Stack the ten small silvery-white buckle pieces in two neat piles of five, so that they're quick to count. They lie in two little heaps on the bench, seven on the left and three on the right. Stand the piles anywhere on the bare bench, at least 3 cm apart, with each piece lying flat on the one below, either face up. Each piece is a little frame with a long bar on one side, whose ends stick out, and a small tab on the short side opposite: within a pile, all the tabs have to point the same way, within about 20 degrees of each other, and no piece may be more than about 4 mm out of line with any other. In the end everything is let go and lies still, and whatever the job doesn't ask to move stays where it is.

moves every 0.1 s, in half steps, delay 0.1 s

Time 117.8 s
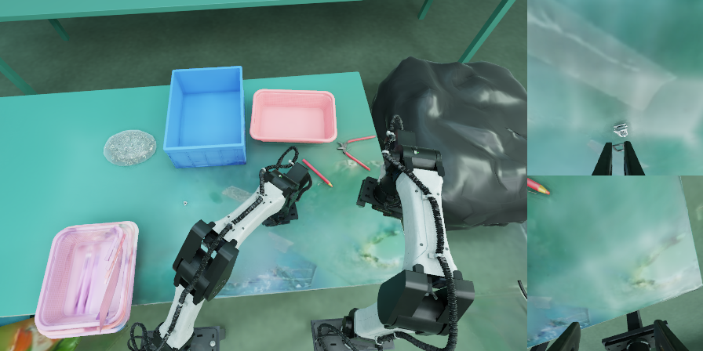C564 R562684315499600499593500463060 L501719319500600498599501517011

hold
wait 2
L500504500
L500508500500496500500
L502510498
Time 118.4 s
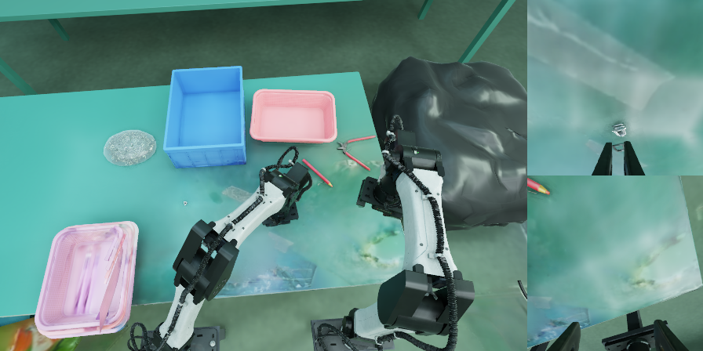C564 R562684315499600499593500463060 L501719319500600498599500517011

L500512498
L501514496500494502500
L499516496500494502500
L497516493498494502500
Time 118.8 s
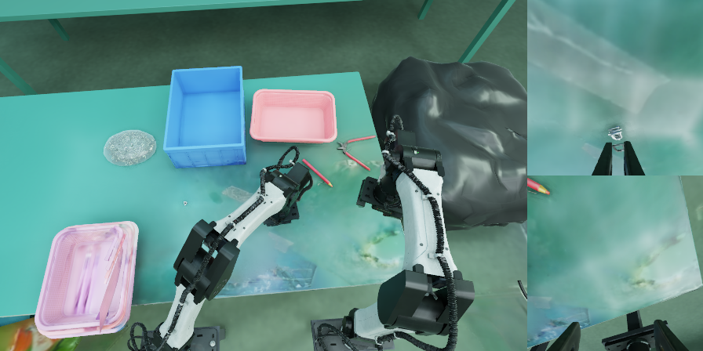C564 R562684315499600499593500463060 L502720319501600499599499517011

L493514493498494502500
L491514492497494504500
L491514492497494504500
L490514490497494504500
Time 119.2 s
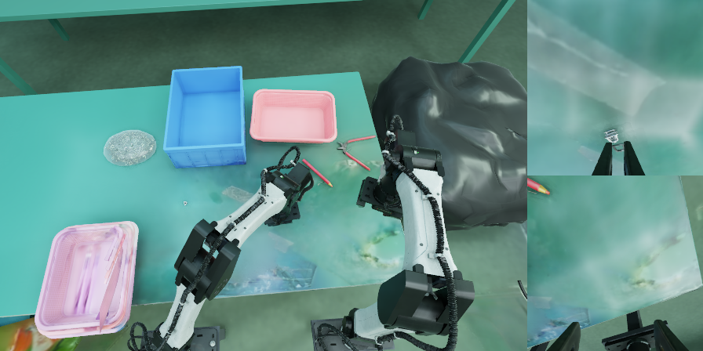C564 R562684315499600499593500463060 L503720320502600500599498517011

L490512490497494504500
L490512490497496504500
L490510490497496504500
L493506495
L496500497
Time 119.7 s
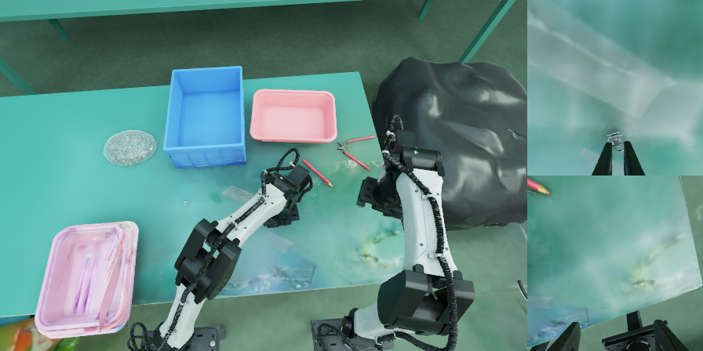C564 R562684315499600499593500463060 L502722319501600498598500519011

hold
hold
hold
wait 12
L498498502500500500515
